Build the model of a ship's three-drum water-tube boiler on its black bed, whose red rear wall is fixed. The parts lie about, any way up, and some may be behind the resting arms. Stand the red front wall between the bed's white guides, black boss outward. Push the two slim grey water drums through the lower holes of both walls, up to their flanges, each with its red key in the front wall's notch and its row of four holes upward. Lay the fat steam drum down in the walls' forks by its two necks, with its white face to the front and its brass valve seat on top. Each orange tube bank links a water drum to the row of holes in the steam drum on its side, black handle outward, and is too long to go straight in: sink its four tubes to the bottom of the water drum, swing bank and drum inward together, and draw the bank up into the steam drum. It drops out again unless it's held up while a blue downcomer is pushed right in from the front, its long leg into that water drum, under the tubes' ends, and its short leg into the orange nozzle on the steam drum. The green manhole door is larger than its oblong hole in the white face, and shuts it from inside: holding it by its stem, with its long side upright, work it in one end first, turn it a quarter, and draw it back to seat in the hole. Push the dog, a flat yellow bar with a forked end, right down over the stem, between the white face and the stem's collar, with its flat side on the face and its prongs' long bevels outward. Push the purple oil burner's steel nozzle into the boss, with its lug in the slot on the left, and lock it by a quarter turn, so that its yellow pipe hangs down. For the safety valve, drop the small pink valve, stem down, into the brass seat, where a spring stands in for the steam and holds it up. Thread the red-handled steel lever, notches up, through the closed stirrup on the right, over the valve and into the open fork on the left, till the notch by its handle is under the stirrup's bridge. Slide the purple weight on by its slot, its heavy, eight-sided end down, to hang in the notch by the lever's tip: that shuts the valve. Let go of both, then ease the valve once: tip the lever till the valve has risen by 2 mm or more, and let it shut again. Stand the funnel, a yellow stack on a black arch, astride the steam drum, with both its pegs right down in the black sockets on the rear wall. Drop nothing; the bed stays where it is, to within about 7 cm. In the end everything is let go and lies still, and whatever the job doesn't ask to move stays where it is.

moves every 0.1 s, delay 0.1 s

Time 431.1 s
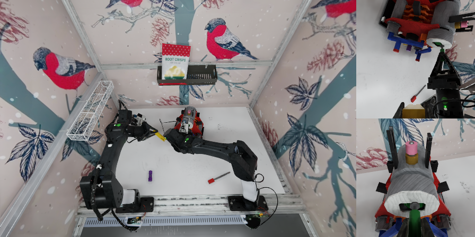C551 R510679380526533591596500473013 L465667363570562535563423511019

R497497498504499499490
R497498497504499499490
R497498497504499499490
R497498497503499499490
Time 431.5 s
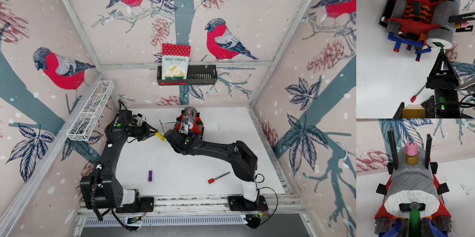C551 R510679380526530592596500473013 L465667363570562535563423511019

R497498497503499499490
R497498497503499499490
R497498497504499499490
R497498498503499499490
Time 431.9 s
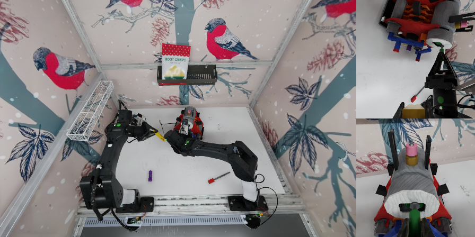C551 R510679380526528592596500473013 L465667363570562535563423511019

R497498498503499499490
R497498497503499500490
R497498497
R497497497
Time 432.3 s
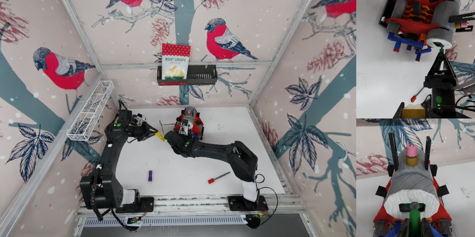C551 R510679380527525593596500473013 L465667363570562535563423511019

R497497497
R497497498
R497497498
R497497497
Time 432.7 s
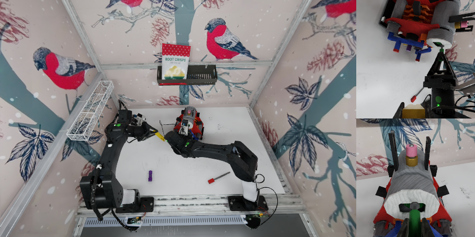C551 R510679380527525593596500473013 L465667363570562535563423511019

R497497498
R497497497
R497497497
R497497498
R497497497
R497497497
R497497498
R497497497
R497497497
R497497498
R497497498
R497497497
R497497497
R497497497
R497497497
R497497497
R497497498
R497497498
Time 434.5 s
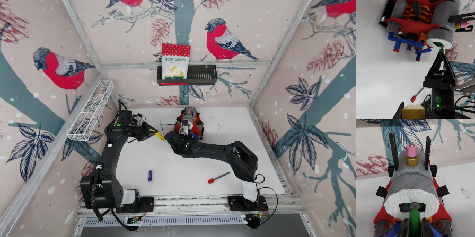C551 R510679379526525593596500473013 L465667363570562535563423511019

R498497499
R498498499
R498498499
R498499499
R498499500502499500490
R498500500
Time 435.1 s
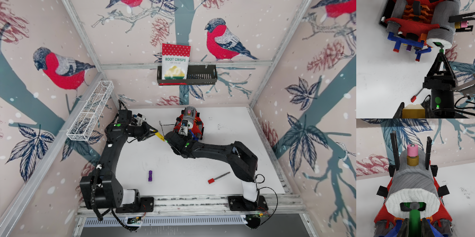C551 R510679379526524593596500473013 L465667363570562535563423511019

R498501500503499499490
R498502500
R498502500502499499490
R498503501502499499490
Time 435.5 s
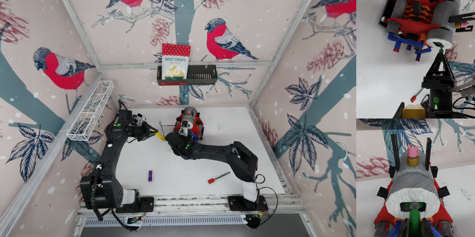C551 R510679379526522594596500473013 L465667363570562535563423511019

R498504501
R498504501502499499490
R498505501
R498505501502499499490
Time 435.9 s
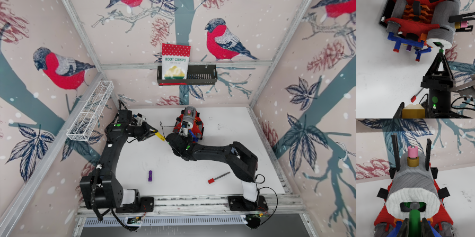C551 R510680379526519595596500474013 L465667363570562535563423511019

R498506501
R498507501502500498490
R497507502
R497508502502500498490
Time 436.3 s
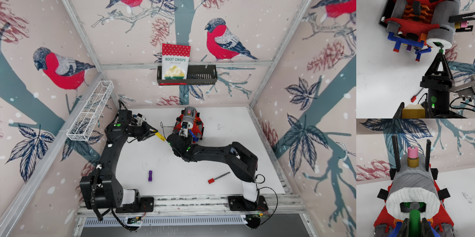C551 R510680379525517595597500474013 L465667363570562535563423511019

R497508502
R497509502502500499490
R497509502502500499490
R497509501503501499490
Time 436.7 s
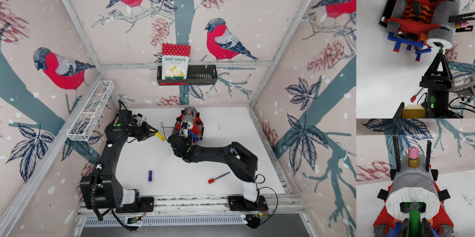C551 R510680379525516596597500475013 L465667363570562535563423511019

R497510502503501499490
R497510502503501499490
R497510502
R497511502502501499490
